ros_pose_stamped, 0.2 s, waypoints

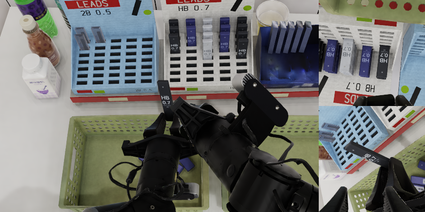R 262 25 308, 66 37 -66, -30 -67 -68, 24. L 317 83 174, 91 -2 -42, -5 99 -14, 19. Camera -3 -3 879, 44 14 -89, 10 -99 -10
right_pose: {position: {x: 0.2622, y: 0.0248, z: 0.3077}, orientation: {x: -0.868, y: 0.274, z: -0.285, w: 0.300}}
right_gripper: {position: 0.0243}
left_pose: {position: {x: 0.3172, y: 0.0826, z: 0.1740}, orientation: {x: -0.059, y: 0.841, z: -0.046, w: 0.535}}
left_gripper: {position: 0.0193}

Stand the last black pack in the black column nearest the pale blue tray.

right_pose: {position: {x: 0.2813, y: 0.0280, z: 0.2791}, orientation: {x: -0.880, y: 0.294, z: -0.278, w: 0.250}}
right_gripper: {position: 0.0240}
left_pose: {position: {x: 0.3172, y: 0.0825, z: 0.1739}, orientation: {x: 0.087, y: 0.838, z: 0.053, w: 0.537}}
left_gripper: {position: 0.0074}
